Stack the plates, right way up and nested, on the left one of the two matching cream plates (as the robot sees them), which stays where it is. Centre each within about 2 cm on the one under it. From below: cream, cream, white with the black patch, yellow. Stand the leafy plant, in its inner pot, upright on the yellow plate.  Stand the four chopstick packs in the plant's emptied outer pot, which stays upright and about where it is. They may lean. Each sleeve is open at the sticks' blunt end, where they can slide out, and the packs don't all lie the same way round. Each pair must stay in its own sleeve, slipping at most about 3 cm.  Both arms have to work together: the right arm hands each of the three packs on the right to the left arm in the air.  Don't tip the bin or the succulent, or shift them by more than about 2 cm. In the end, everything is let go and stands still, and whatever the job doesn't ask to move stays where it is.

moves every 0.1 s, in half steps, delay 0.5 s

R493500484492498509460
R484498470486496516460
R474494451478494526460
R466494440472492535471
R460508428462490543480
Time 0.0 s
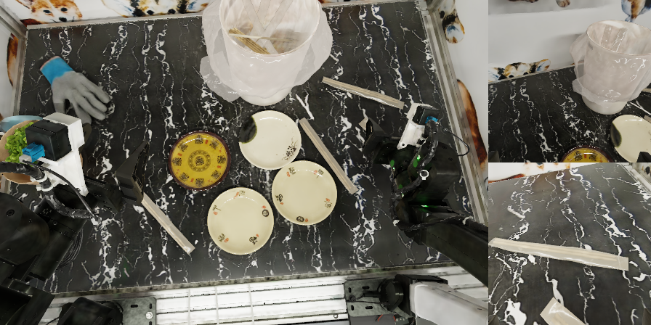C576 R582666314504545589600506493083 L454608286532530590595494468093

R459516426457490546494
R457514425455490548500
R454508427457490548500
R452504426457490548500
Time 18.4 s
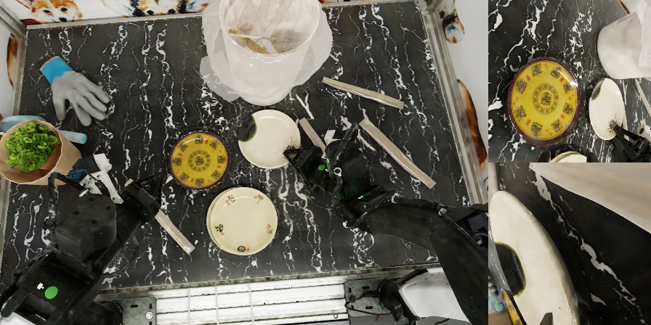C576 R525684300444564553546577456020 L458649278531561573563429533025

R507522487491506496500 L508516502491488476500
R507522487491504496496 L505504505497492485500
R509506477491504496496 L501500504500494492500
R509488469493504496496 L499500504501496494500
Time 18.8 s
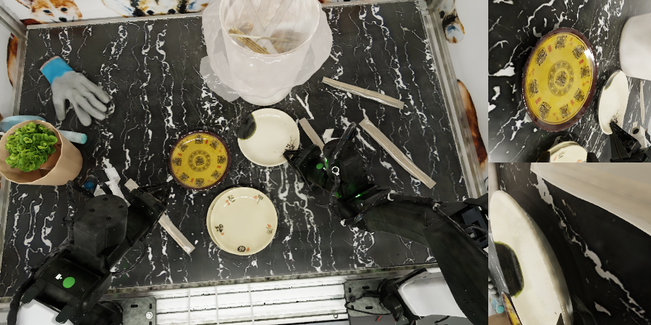C576 R525684301444563554546578457004 L459661276536567565544426552025

R511462457494504499497
R511440447 L498504500
R510448455498506502496 L496506499
R510458445496504501497 L496506499
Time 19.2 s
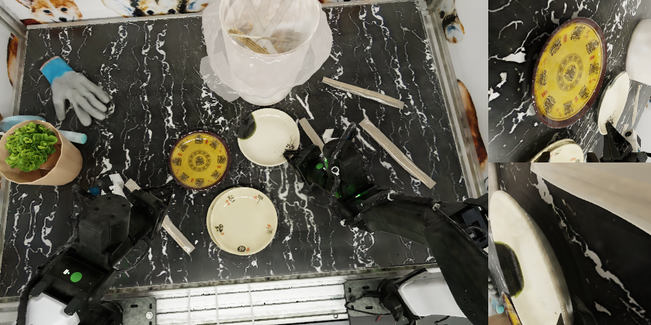C576 R525684301444563554546578457004 L461662276539566565534425556025

R512472433492502498497 L496506499
R516486436490502498497 L496504499
R511496429492496498497 L496504499
R510518416491490496497 L496504499
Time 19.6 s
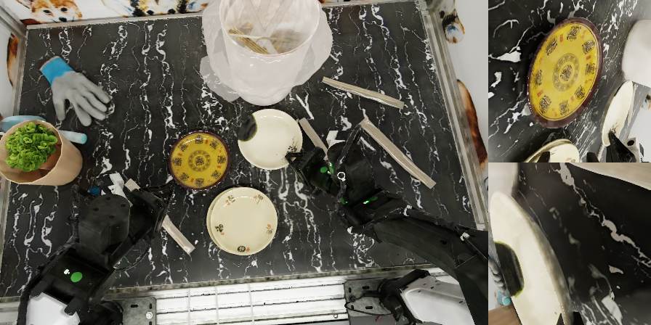C576 R525673297443560556544580459004 L461662276539565565533424556025

R510534398489486494497 L496504499
R508528424491490494497 L496506499
R501522429493488496497 L496504499
R497524426495486497496 L496502499
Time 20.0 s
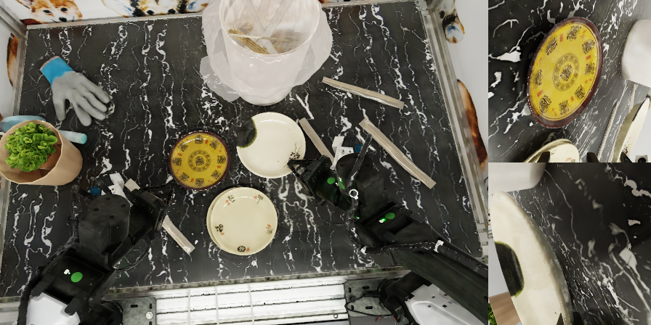C576 R525666289441558555544581461004 L461662276539565565533424556025

R493528407495482497497
R500524424495488497497
R482514439495490497497
R470508449495492495497
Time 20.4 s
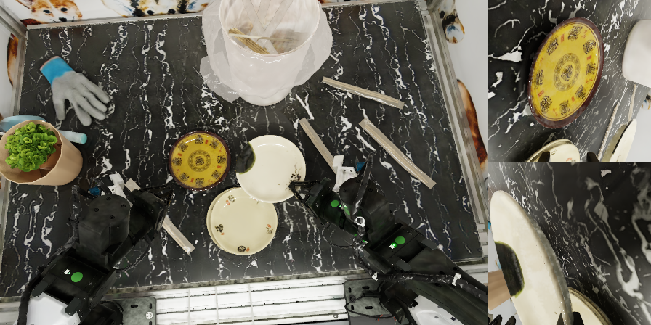C576 R525668276437561547549579463004 L461662276539565565533424556025

R460504449495490495497
R470498467
R470488487500502500497
R469484500502504502497
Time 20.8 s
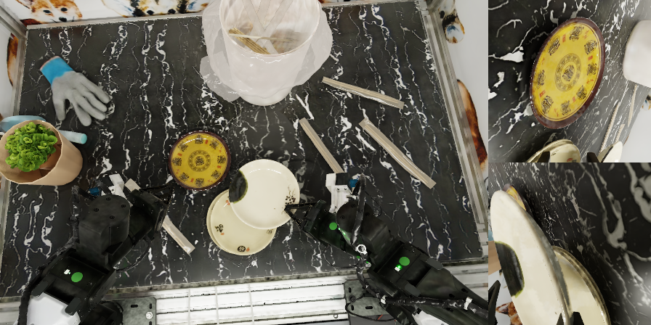C576 R521669263432562539554579470004 L460662276539565565533424556025

R467486501
R469482504503502505497
R471478504505502507497
R476476507504504509497
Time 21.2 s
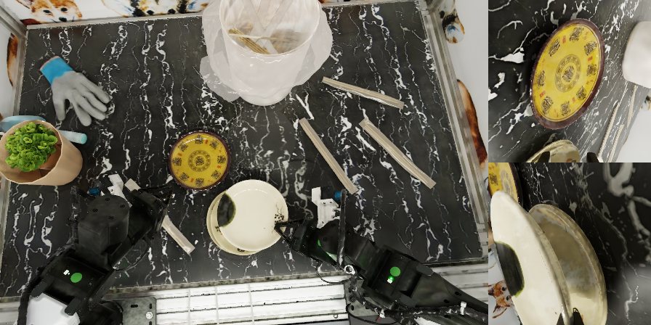C576 R516671256431565532558576472004 L460662276539565565532424556025

R482486506505504507497
R486494507505506507497
R490500508503506507497
R492502507503506507497
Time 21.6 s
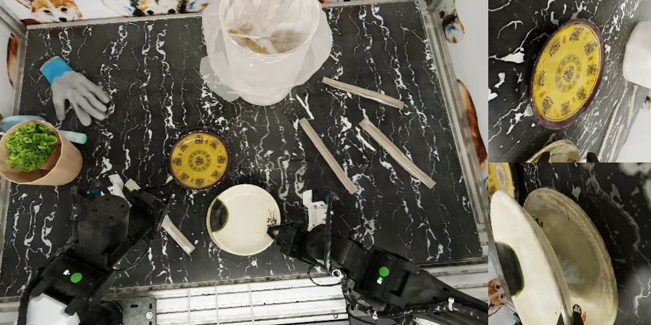C576 R512671255432567530561575473004 L460662276539565565532424556025

R495502505503506507497
R499502504503506505497
R502502502502506502497
R504504501
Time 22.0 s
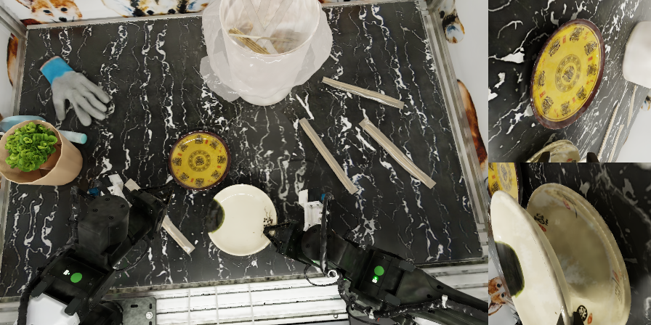C576 R511671255431566530560575473004 L460662276539565565532424556025

R504504501
R504504501
R504504501
R504504501
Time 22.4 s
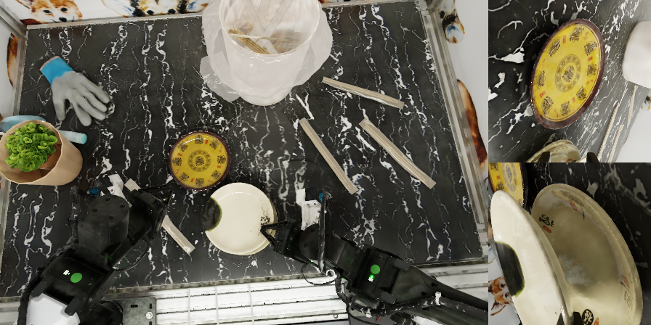C576 R509671256430565531559576474004 L460662276539565565532424556025

R504504501
R504504501
R504504501
hold
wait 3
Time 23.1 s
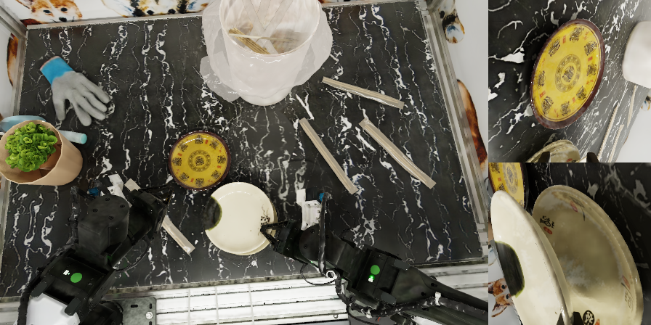C576 R510671256430564532558577473004 L460662276539565565532424556025

hold
R496510499498498498497 L502516502
R494520501495500493497 L503532507
R491528502494500489497 L504560509
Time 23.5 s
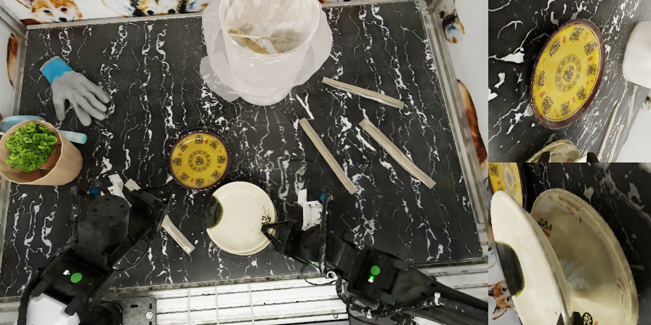C576 R510672256431564533558577472004 L460662276539565565532424556025

R489526504494500489497 L505572513
R484504507499500496514 L508560518
R482488508502500502511 L511538525509500496500
R486486507502500502508 L512514529513500495500
R491490506 L513506527513500495500
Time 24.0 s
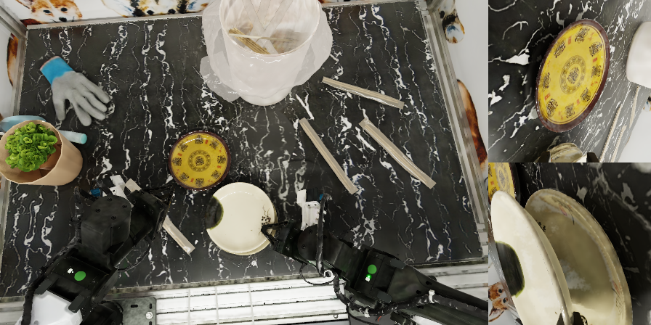C576 R511677255435569530562572470004 L460670275538568563533426559025

R491490506 L510510521511500496500
R492490507 L507516516509500498500
R502482502 L505520513507500497500
R511472496 L507520514507500497500
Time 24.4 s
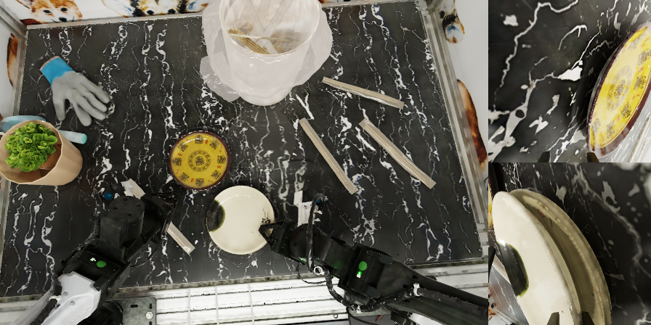C576 R510678255435570530563572470015 L460680276537569562534428560025

R522462492 L509520516
R531462488 L513522517
R544470497501494488530 L513522517493500505500
R554478507501488478530 L515522517491500506500
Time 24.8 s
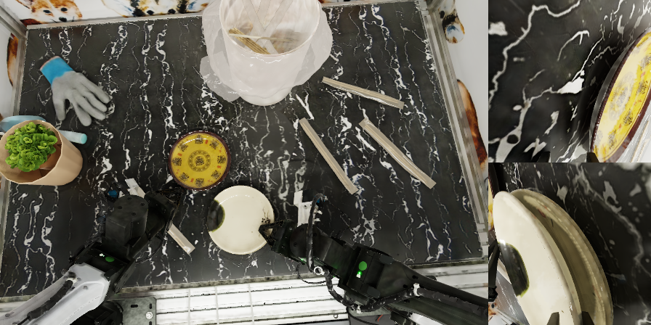C576 R510677255435569530563572470015 L462682279539565565532424556025

R560480527503476466517 L507526508489500506490
R562476536507466459500 L502530498489500506490
R564480534508456455500 L501528494491500506480
R565488522506450452500 L501524494492500507485
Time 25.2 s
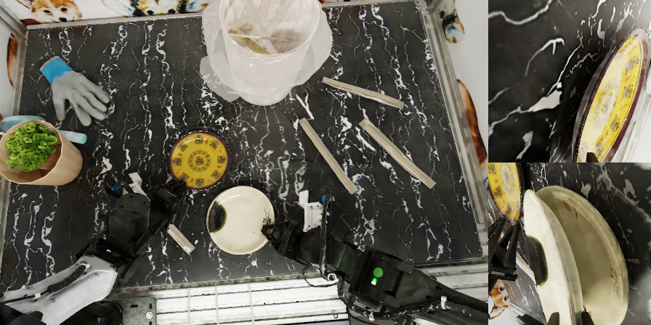C576 R513669255432566533560575472035 L464682284540561568530421553025

R564492516505446450500 L501520494492500507500
R563490513502444451500 L497530487488500508500
R562484517504446454500 L497530487486500507500
R564482518503446456500 L497530485486500507500
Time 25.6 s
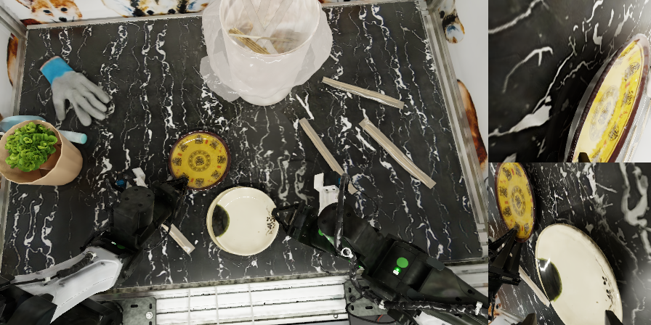C576 R520662266439571535570569480044 L464683285540562568530421554005

R564480518503448456500 L497512485488500508497
R564478518503448456500 L497496485489500506497
R563478520503450458500 L497468487491500506497
R567478522503452456500 L500440492495500503497
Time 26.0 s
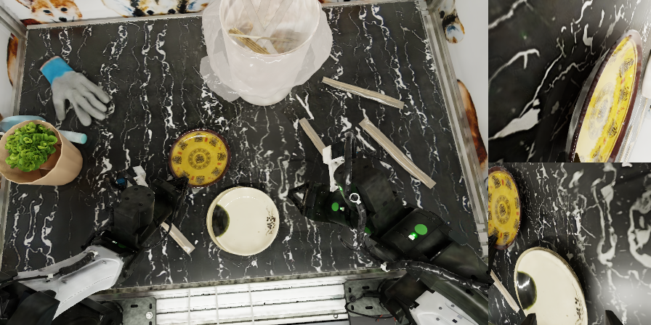C576 R529658275450582530585553498044 L465682286541560569530420552004

R552488507499464467500 L504446501
R552486507497464467500 L511438498500502500497
R557482512497464465500 L513438488498504502497
R547484510496472471500 L513450488
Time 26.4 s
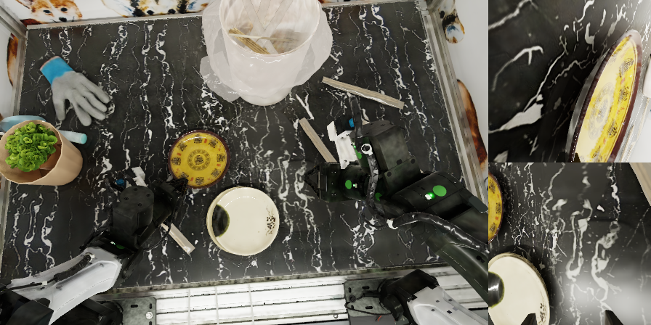C576 R538652284462589527592533522044 L464680284540563567530422555004

R543486509498472473500 L528456473502512502497
R542490503495472474500 L541478451497518503497
R543486507495474474500 L545484440497520503497
R538488506496480479500 L546486436500520502497
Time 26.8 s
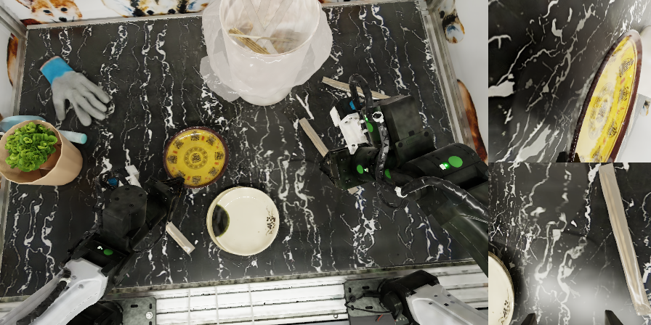C576 R545648291472592526592517537044 L464670283541561568530421553004

R531492496494482482500 L543498433497518503497
R526494493491486486500 L544506426497520505497
R521498490490490490500 L544506428497518505497
R515500485489494494500 L538502437499516504497
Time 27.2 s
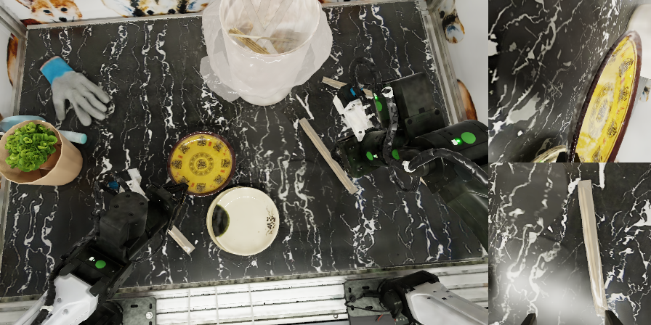C576 R549646295479594528589506546044 L470665276547561564535421550004

R512502480489496496500 L531502449499512504497
R510502480488496497500 L519500467499506504497
R510502482488498497500 L516504475502504502497
R508502481488498499500 L513506478502502502497
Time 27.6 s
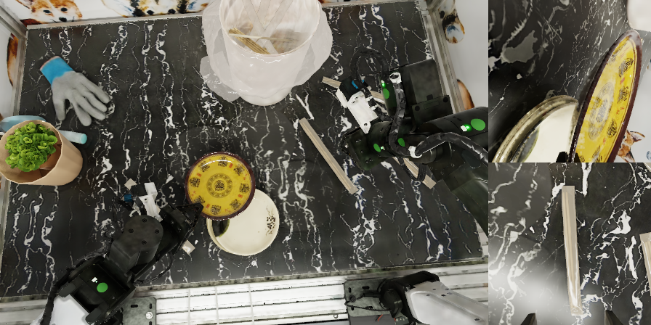C576 R552644298484594529585498552044 L480665263556561555543421544004

R508502481488498499500 L514506481502504500497
R508502481488498499500 L515502487
R508500481488498499500 L514500491504502499497
R506502481488498499500 L513502497
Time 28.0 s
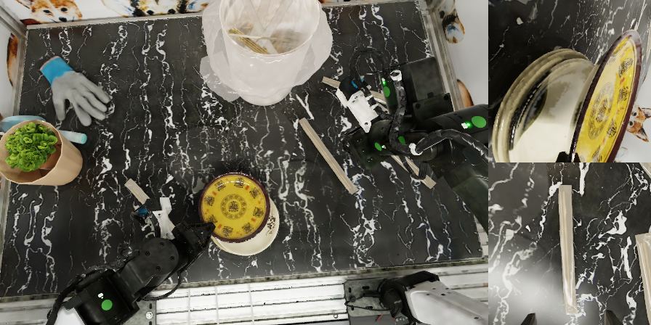C576 R552644297485595528585498553044 L483666256559563551546422543004

R506500481488498499500 L510504502507498497497
R506500483490498500500 L507506508507498497497
R506500483490498500500 L509500508507498495497
R506500483490498500500 L510492508507498495497
